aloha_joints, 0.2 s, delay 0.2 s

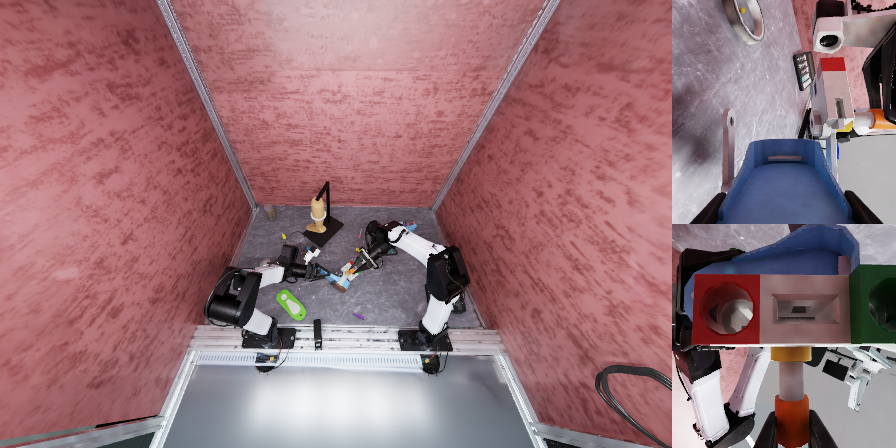R joints 28 106 81 -72 -64 56, 215 -21 180, -47 76 -44, -67 -64 -39, 17. L joints -13 87 30 2 70 -22, 225 93 108, -1 -96 -28, -27 -27 93, 68. Camera -130 52 873, 64 0 -77, 1 -100 1
[-0.225, 1.515, 0.528, 0.034, 1.220, -0.382, 0.72, 0.487, 1.856, 1.421, -1.262, -1.124, 0.977, 0.18]

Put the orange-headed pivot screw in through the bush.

[-0.225, 1.515, 0.528, 0.034, 1.220, -0.382, 0.29, 0.487, 1.873, 1.417, -1.248, -1.128, 0.984, 0.00]
